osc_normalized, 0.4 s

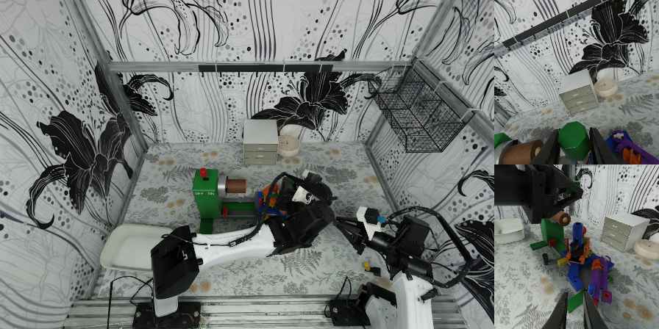R 203 -225 215, 60 78 -16, 79 -61 1, 18. L 302 -76 289, 99 2 -11, -2 -93 -37, 27. Camera -125 60 884, 64 -1 -77, -1 -100 0

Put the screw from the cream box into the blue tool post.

[0.000, 0.000, 0.000, 0.000, 0.000, 0.000, 0.65, 0.038, -0.029, -0.080, -0.038, -0.011, 0.032, 0.83]
